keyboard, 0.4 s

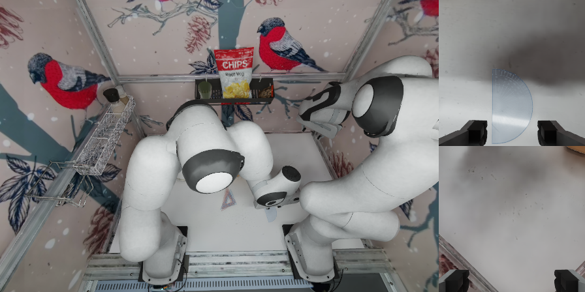R 476 684 675, -1 100 0, -71 -1 71, 73. L 246 832 344, -1 100 -1, 99 1 16, 43. Camera 894, -1 76 65, 100 1 0

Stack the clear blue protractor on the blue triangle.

L> d1 f21 w1 z24
